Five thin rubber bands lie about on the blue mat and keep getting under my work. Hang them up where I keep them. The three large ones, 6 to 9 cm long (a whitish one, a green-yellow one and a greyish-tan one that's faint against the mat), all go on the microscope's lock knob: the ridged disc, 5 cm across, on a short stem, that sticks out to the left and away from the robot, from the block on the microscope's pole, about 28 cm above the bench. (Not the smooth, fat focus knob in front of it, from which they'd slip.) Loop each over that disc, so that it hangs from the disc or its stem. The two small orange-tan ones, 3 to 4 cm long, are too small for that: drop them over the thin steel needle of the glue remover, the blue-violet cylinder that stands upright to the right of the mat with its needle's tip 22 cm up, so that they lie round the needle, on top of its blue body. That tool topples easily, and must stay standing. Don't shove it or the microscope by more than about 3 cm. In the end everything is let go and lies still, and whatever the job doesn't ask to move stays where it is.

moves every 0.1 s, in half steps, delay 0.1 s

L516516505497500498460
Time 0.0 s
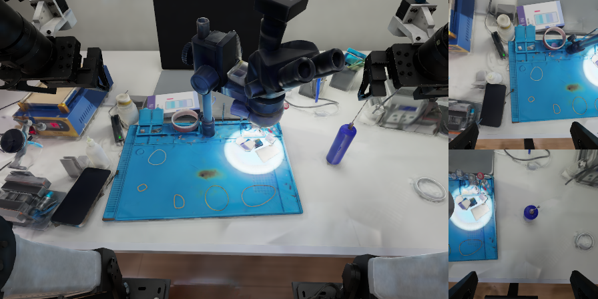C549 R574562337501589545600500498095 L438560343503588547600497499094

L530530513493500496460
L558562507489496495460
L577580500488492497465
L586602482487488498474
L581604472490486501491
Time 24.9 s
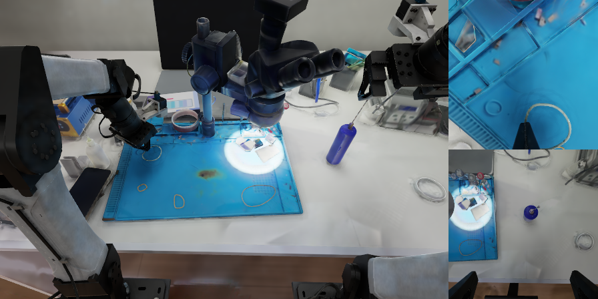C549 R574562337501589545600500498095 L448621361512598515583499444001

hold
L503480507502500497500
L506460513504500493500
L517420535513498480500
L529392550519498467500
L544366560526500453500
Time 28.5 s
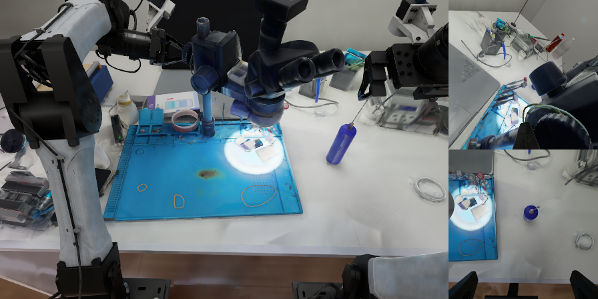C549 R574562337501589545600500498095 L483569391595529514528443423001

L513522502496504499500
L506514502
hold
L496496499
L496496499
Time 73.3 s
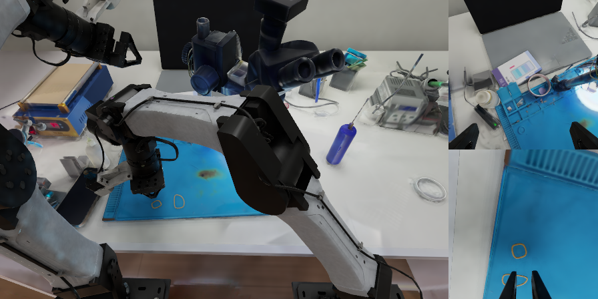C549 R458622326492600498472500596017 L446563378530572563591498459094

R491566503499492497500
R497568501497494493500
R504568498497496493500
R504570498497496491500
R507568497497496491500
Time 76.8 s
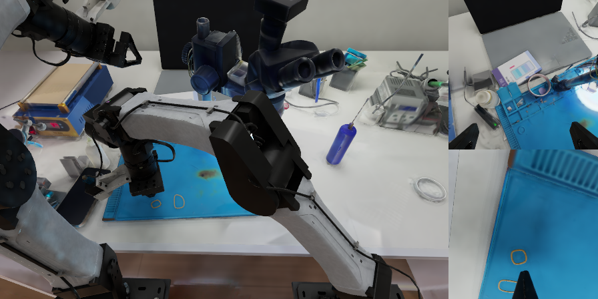C549 R457624326495600496467502594000 L446563378530572563591498459094

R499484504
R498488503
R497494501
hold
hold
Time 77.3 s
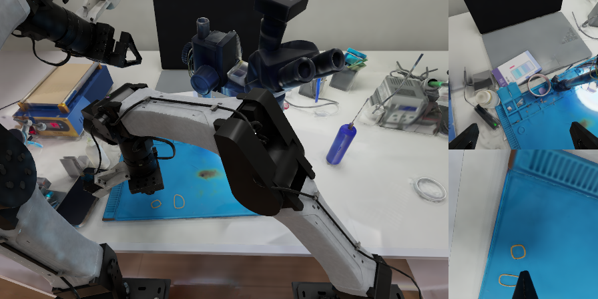C549 R457621326493600498467500594000 L446563378530572563591498459094

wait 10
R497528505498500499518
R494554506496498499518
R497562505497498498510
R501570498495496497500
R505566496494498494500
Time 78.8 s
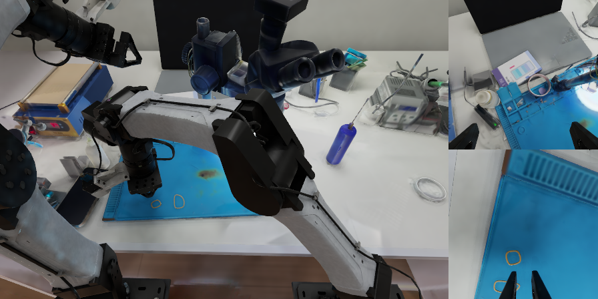C549 R456624327491600499467498594017 L446563378530572563591498459094

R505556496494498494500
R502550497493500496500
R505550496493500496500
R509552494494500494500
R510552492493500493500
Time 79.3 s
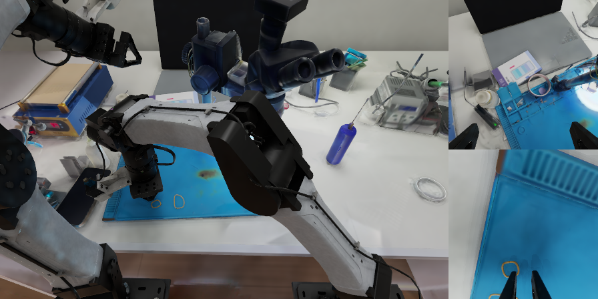C549 R455628327490600499466498594017 L446563378530572563591498459094

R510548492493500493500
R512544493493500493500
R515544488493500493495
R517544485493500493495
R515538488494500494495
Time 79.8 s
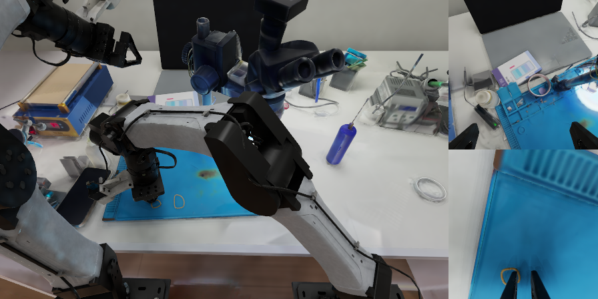C549 R456631327491600499466498594014 L446563378530572563591498459094

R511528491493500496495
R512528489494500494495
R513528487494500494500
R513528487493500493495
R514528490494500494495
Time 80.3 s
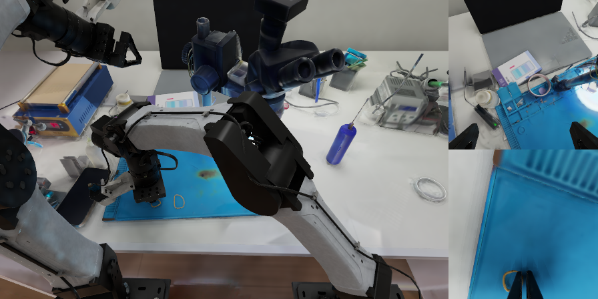C549 R456631327491600499466498594004 L446563378530572563591498459094

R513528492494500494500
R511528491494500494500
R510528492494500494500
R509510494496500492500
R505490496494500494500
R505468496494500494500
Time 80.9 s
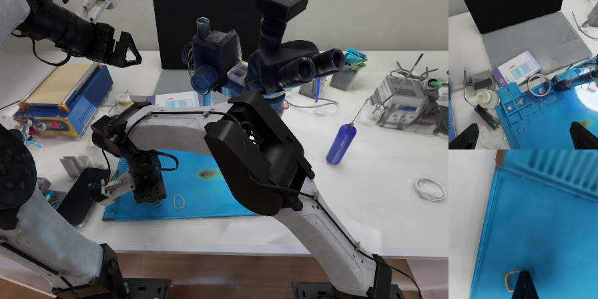C549 R456631327491600498466498594001 L446563378530572563591498459094

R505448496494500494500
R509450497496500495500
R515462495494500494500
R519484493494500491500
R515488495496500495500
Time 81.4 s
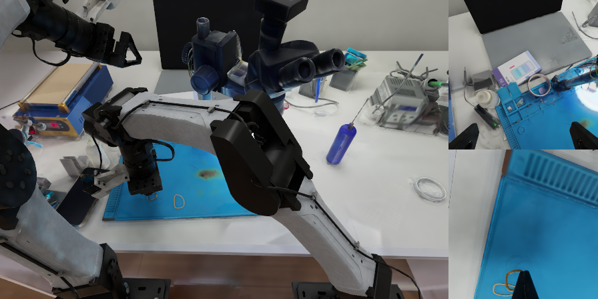C549 R456623327492600498466499594001 L446563378530572563591498459094

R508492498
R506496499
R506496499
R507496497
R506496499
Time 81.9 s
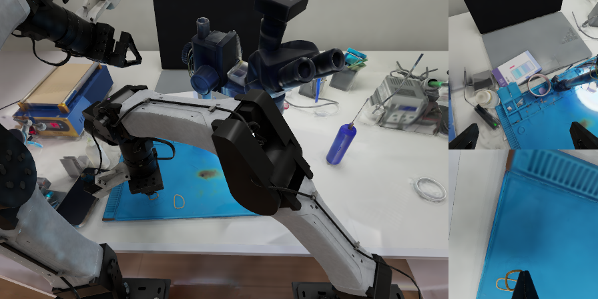C549 R457623326493600497466500594001 L446563378530572563591498459094

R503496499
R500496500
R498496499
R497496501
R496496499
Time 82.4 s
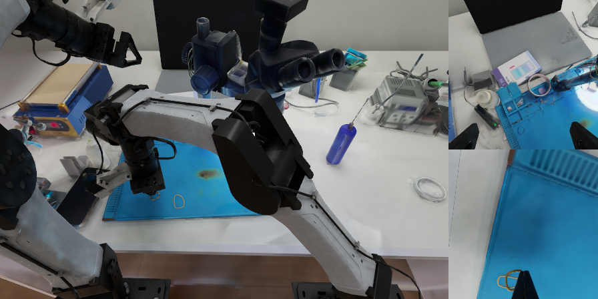C549 R458623326494600496466501594001 L446563378530572563591498459094

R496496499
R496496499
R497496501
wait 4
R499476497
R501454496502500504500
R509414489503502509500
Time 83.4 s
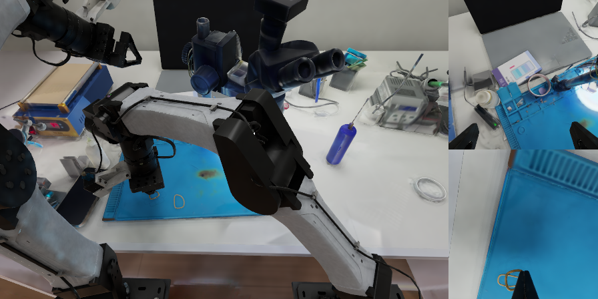C549 R457621327493600497466501594001 L446563378530572563591498459094

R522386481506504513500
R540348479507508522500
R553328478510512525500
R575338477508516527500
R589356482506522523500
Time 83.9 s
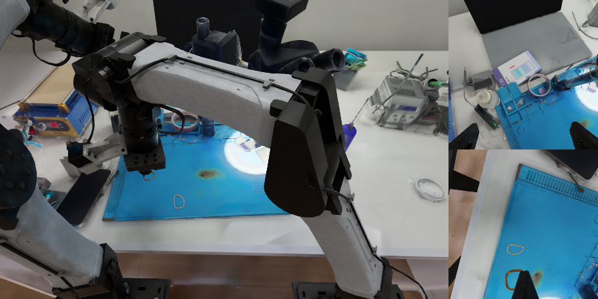C549 R462595324479598503468490594001 L446563378530572563591498459094

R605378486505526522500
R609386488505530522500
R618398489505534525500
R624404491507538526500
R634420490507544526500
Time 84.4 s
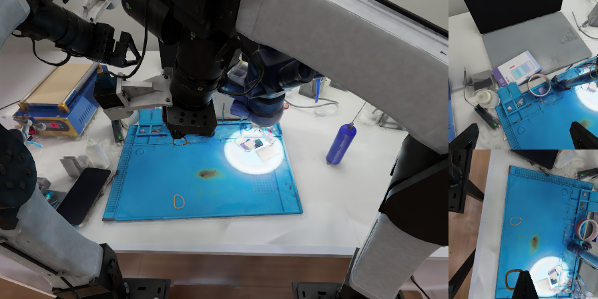C549 R484567321464592514487480597001 L446563378530572563591498459094

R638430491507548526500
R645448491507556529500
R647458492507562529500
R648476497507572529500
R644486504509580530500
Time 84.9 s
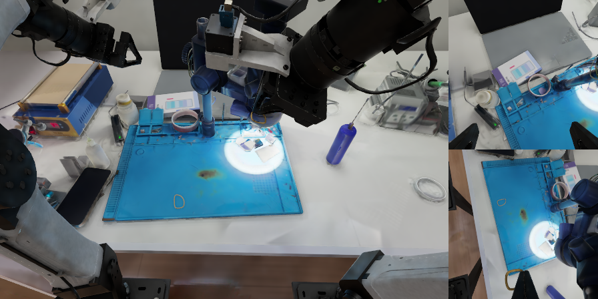C549 R517552318456582536526473593001 L446563378530572563591498459094

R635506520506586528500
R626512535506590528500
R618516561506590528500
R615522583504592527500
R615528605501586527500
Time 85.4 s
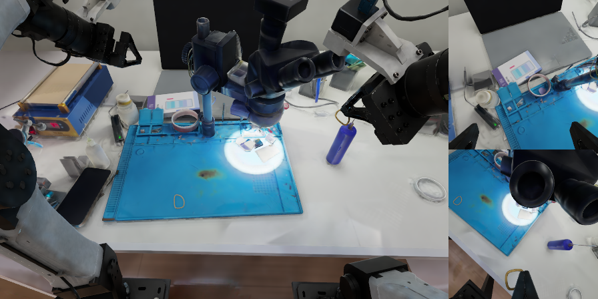C549 R548554319476576561578478558001 L446563378530572563591498459094

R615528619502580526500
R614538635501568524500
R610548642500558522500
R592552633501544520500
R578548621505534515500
